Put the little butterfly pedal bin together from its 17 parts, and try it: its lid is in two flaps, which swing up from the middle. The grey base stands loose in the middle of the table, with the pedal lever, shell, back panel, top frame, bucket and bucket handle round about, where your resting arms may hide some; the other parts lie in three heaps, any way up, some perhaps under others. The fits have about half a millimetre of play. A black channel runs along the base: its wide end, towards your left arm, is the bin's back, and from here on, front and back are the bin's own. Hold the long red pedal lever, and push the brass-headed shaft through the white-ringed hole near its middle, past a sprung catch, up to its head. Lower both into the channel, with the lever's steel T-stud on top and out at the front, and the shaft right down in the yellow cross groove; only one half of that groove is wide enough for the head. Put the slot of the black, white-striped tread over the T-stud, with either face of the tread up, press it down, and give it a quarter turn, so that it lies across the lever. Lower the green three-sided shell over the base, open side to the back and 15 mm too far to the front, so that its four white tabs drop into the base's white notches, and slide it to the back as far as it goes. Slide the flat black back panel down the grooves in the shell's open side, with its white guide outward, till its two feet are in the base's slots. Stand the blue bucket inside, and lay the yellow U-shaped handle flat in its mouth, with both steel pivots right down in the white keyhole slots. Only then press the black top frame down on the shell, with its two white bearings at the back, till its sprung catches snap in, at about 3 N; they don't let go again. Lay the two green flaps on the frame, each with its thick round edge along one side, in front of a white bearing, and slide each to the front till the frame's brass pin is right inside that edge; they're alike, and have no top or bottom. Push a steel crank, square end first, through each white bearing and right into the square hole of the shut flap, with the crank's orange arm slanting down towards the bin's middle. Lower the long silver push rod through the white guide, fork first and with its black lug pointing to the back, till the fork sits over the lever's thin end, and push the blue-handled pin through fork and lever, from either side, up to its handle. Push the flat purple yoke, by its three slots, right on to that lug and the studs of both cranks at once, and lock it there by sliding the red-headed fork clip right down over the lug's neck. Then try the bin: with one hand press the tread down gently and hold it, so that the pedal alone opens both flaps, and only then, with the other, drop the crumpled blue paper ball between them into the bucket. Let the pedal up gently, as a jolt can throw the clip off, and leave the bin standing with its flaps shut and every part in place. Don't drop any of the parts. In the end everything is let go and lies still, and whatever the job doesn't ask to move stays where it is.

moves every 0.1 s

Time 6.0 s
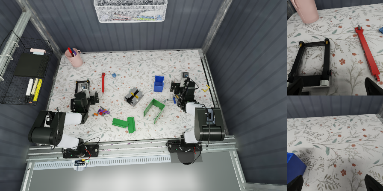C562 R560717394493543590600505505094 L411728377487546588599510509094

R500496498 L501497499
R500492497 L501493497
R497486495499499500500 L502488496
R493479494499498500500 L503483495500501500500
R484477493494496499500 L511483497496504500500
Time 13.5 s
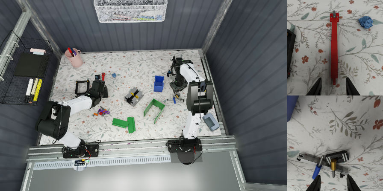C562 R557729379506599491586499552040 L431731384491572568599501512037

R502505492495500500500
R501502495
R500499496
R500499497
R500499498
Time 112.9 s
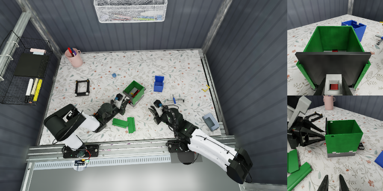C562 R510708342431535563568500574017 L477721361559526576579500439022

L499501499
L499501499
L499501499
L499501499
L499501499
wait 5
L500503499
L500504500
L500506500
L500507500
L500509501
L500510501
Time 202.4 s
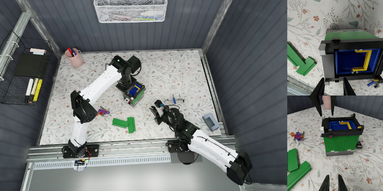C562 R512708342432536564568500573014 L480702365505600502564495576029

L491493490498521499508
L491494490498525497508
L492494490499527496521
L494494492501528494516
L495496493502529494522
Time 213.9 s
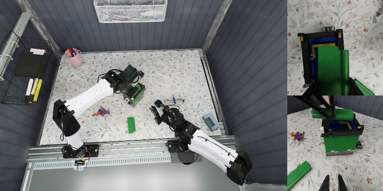C562 R512708342432536564568500573014 L487699364523591534574506433044

L512493516506492497500
L508495513506495497490
L507497511505496498490
L507500510505497498504
L506504509504498499500
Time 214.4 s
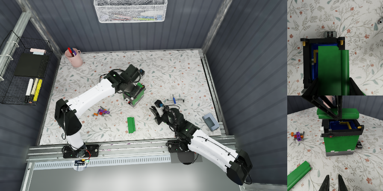C562 R512708342432536564568500573014 L489699367523590537578505437044

L505508508504498499490
L504507507503498500490
L504504506503498500504
L504499507504498500500
L504499507504499500490
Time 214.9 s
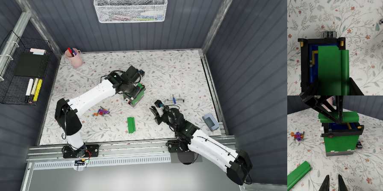C562 R512708342432536564568500573014 L489701367523590537578505438044

L503499506503499500490
L503499506503499500504
L503500505
L503500504502499500490
L502499503
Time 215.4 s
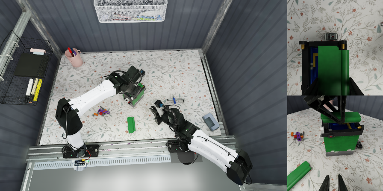C562 R512708342432536564568500573014 L490702368523589539578507438044

L501498502501500499504
L500497501
L500498500500500499490
hold
L499499500500500500504
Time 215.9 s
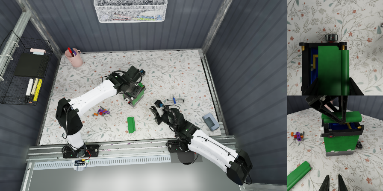C562 R512708342432536564568500573014 L490702369523589540579507439044

hold
L499498499500500500490
L499498499
L499498500500500500504
L499499500
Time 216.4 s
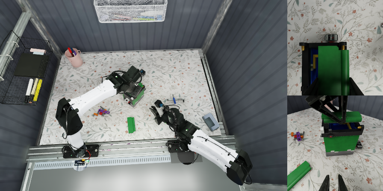C562 R512708342432536564568500573014 L490702369523589540579507439044

L500499499500500500490
L500499499
L500498499500500500504
L499498500
L499499500500500500490
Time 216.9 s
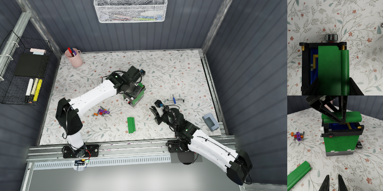C562 R512708342432536564568500573014 L490702369523589540579507439044

L498502500
L498505501500500499504
L497507501
L498510500500500498490
L499509501
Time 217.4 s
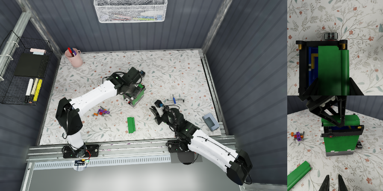C562 R512708342432536564568500573014 L490705368522589539579508439044

L499506502501500497504
L500500502501500496500
L500498502501500496490
L500496502501500497490
L500495501501500497504
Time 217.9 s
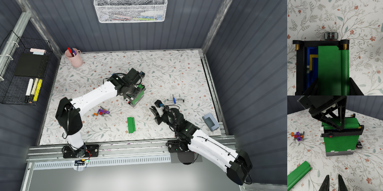C562 R512708342432536564568500573014 L489707369522589540579507439044

L499496500
L499496500501500497490
L499496501
L500498501500500499504
hold
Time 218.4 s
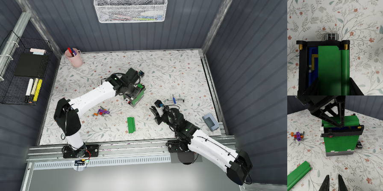C562 R512708342432536564568500573014 L489705369524588541579506439044

L501501499499501500490
hold
L500501500500500500504
hold
L500501500500500501490
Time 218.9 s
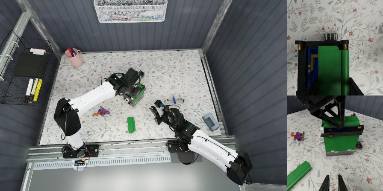C562 R512708342432536564568500573014 L489705368525588540579505439044

L500500498
L501500496500501500504
L501500496
L501500496500501500490
L501502497
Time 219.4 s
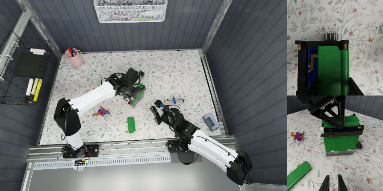C562 R512708342432536564568500573014 L489705368525588540579505439044

L501504497500501500504
L500505497
L501505497500501500490
L502505497
L503504499501501500504
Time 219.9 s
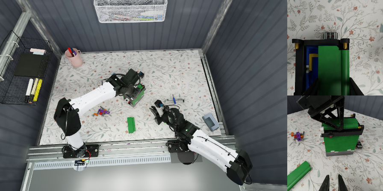C562 R512708342432536564568500573014 L489707368525588540579505439044

L502503499
L502502498501501500490
L501503498
L501503498500501501504
L501501498
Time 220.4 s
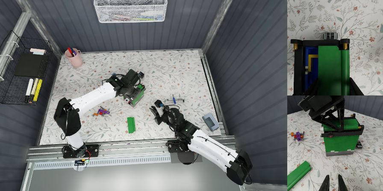C562 R512708342432536564568500573014 L489708368525588540579505439044

L501500498500501500490
hold
L501501499500500500504
L500501499501500501500
L500502499501500502490
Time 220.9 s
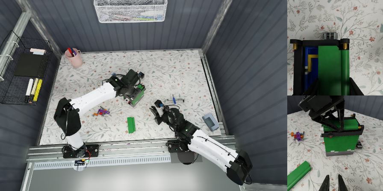C562 R512708342432536564568500573014 L489708368525588540579506439044

L501502500
L501501502501500501504
L501501504
L503500505501499501490
L503500505
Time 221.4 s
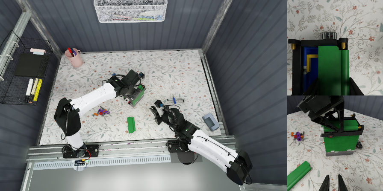C562 R512708342432536564568500573014 L490708368525588540578506438044

L503500505501499501504
L503500505
L502500505501499501490
L502500505
L502500505501499501504
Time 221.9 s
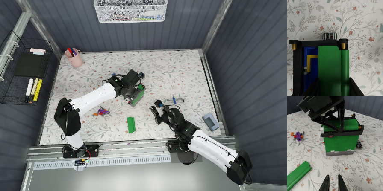C562 R512708342432536564568500573014 L490708368525588540578506438044

L502501504
L502502503500499501490
L501502503
L501501503500500500504
hold
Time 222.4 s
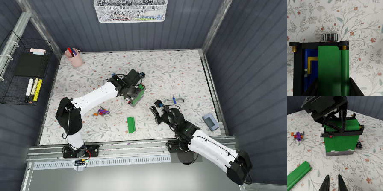C562 R512708342432536564568500573014 L490708369523588541579508439044

L500500500500500499490
L500500500
L500500500500500499504
L500500502499500499508
L501500504
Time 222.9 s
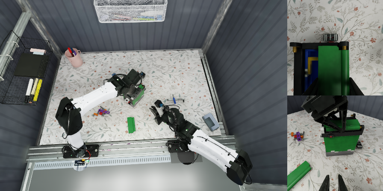C562 R512708342432536564568500573014 L490708369523588541579508439044

L503500505499499498500
L504500506
L502500504
L501500503
hold
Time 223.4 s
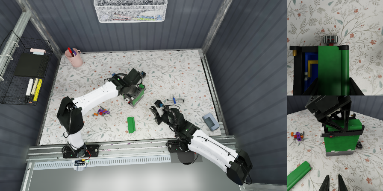C562 R512708342432536564568500573014 L491708370524588541579508439045

hold
hold
hold
hold
hold
hold
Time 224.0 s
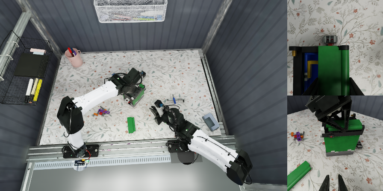C562 R512708342432536564568500573014 L491708370525588540579506439045

hold
hold
L500500501500500500514
L500500501500500500510
L500500500500500500505
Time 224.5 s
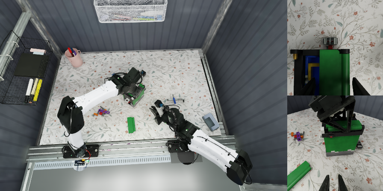C562 R512708342432536564568500573014 L492708372525588541579506439056

L498501497
L498501496
L498502496
L498502496
R499501498495500500515 L498494496
R497502495490500499515 L497486496
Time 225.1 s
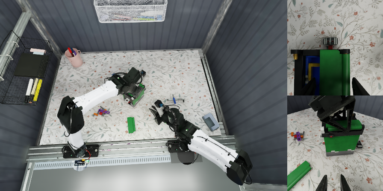C562 R512708342432537563568501573024 L492707372525588541579506439055

R495502491483502498525 L494476497
R494502487478502497517 L492470497
R497504484475504495525 L480473496500498501500
R501508483473507493517 L467475495499497501500
R504510482474508492513 L456475493500495500500
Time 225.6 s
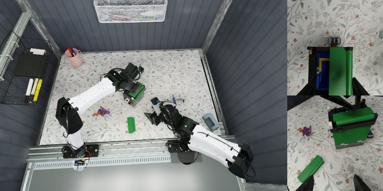C562 R508707337434554552569516571062 L487699372524588542581505442055

R507511483476508492505 L451475491500495498500
R510510485479508492500 L455480488500496499500
R510508485481509491500 L457485486500497499500
R508505485481509491500 L458490484500497499500
R507504486483508491500 L459492483499497500500
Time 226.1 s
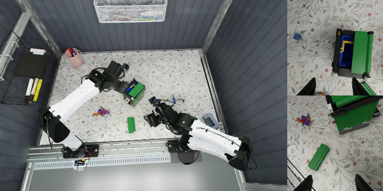C562 R508708331443571541575525561065 L470692369522587545586504449055

R506504489483510490500 L459491483500497499500
R505505489484510488500 L459491482501497499500
R503503491485510489500 L461495480500497499500
R499504494486510488500 L461497478501497499500
R496506496486511487500 L461499477501496499500
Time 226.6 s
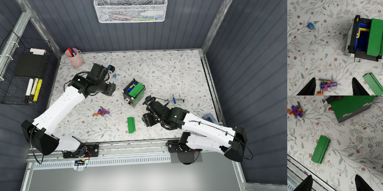C562 R506708328456584531584525549065 L454689363521585548590502457055

R494506496487510487500 L463501477500497499500
R490509498488511487500 L464501476501496498500
R486512498488512486500 L464504474501496498500
R487513499490512486500 L469507475501497499500
R484518499490513485500 L473507477501498499500
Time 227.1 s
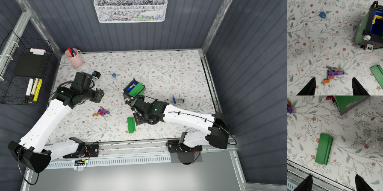C562 R497712328472594522591518536065 L440689354519583552594501465055

R482522499491513484500 L476508478501498499500
R485520500493512485500 L481509481
R487524499494512485500 L489507487
R491523498495511485500 L497504492
R492521498496510485500 L499505495
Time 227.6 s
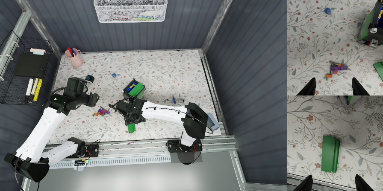C562 R486721327489598516597507524065 L434690350518582554595500468055

R496521497496509486500 L499506495
R501518497497508487500 L499506495
R504515497498506489500 L499506495
R505513498499505489500 L499503496
R508510498499504490500 L500500497
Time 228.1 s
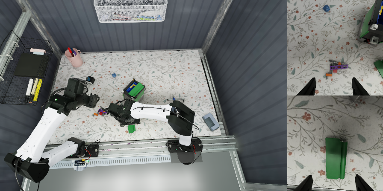C562 R481727326498599513599500517065 L434691349518583553594500467055

R509509499500503491500
R511510499500502492500
R511511499500502492500
R510513499500501492500
R510514500500501493500
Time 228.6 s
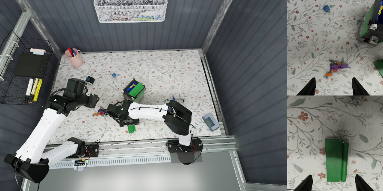C562 R481729326500599512599498515065 L434691349518583553594500467055

R510511500500501493500
R511509500500501493500
R513508499500501493500
R513508499500501493500
R513507499500501493500
R513507499500501493500
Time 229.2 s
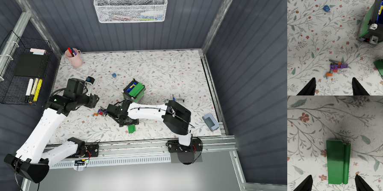C562 R480730327499599513599499515065 L434691349518583553594500467055

R513507498500500493500
R511506498500500494500
R508503498500500496500
R504501499
R502500499
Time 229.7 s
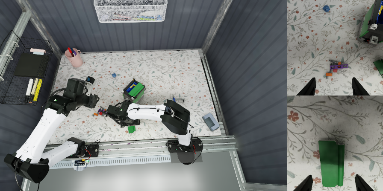C562 R483732327505599514599493514065 L434691349518583553594500467055

hold
hold
hold
hold
R499504499500500500489
R498509498500500501489
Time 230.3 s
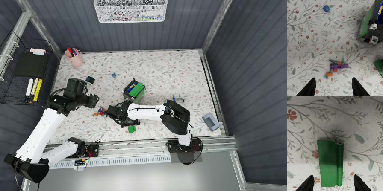C562 R484732326506599513599492514058 L434691349518583553594500467055

R498513497500500501493
R496514497
R494510499
R493506501
R494502502
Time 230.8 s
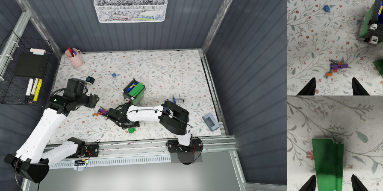C562 R484736325507599513599491514055 L434691349518583553594500467055

R495504502
R496507502
R497510502
R497509502
R496509502
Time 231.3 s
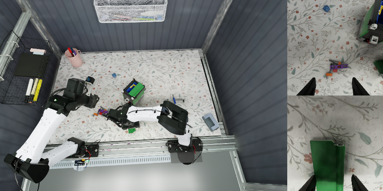C562 R484738325507599513599491514055 L434691349518583553594500467055

R495508503
R496506503
R496506503
R496506502
R496506502
R496506503
R496506502
R496506502
R496505503
R496501502
R496495502
R495488501
R495480501
R494481501
R493483501501500503500
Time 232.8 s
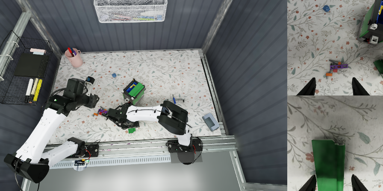C562 R484737325507599513599491514054 L434691349518583553594500467055

R494487501501500503500
R494487502501500504500
R493487503501500504500
R492487503501500505500
R493488503501500505500
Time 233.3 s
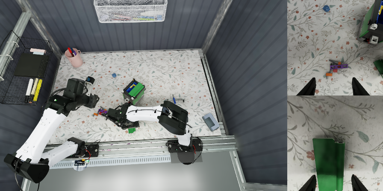C562 R484736325507599513599491514054 L434691349518583553594500467055

R495491502501500504500
R497495501
R498499501
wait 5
R500506501
R500510503
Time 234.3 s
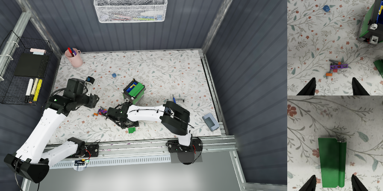C562 R483734325504599514599494514054 L434691349518583553594500467055

R500512503
R501515502
R503518501
R505520500
R506521500499500497500
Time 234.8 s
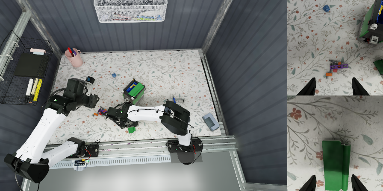C562 R481734326501599515599496514054 L434691349518583553594500467055

R506521500498500497500
R506521500498500497500
R506519499498500496500
R506517498498500496500
R506516498498500496500
